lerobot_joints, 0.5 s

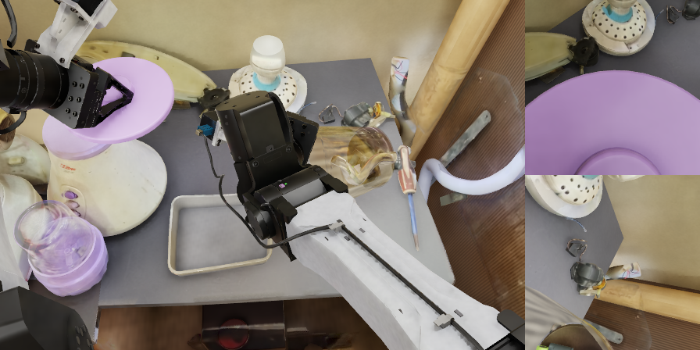R joints 20 80 55 -12 39 -58, 399 -104 204, 80 -37 -47, 37 -31 87, 15. L joints 13 103 112 -70 38 46, 423 134 294, 51 -51 -69, -69 -73 2, 47. Camera 6 4 701, 54 -8 -84, -14 -99 1
{"right_j1.pos": 20.3, "right_j2.pos": 80.1, "right_j3.pos": 54.6, "right_j4.pos": -11.6, "right_j5.pos": 38.7, "right_j6.pos": -57.9, "right_grip.pos": 16, "left_j1.pos": 13.3, "left_j2.pos": 102.6, "left_j3.pos": 112.0, "left_j4.pos": -70.4, "left_j5.pos": 37.8, "left_j6.pos": 45.8, "left_grip.pos": 49}

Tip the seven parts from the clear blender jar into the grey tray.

{"right_j1.pos": 26.7, "right_j2.pos": 84.8, "right_j3.pos": 52.8, "right_j4.pos": -4.7, "right_j5.pos": 44.4, "right_j6.pos": -64.9, "right_grip.pos": 0, "left_j1.pos": 13.3, "left_j2.pos": 102.6, "left_j3.pos": 112.0, "left_j4.pos": -70.4, "left_j5.pos": 37.8, "left_j6.pos": 45.8, "left_grip.pos": 2}
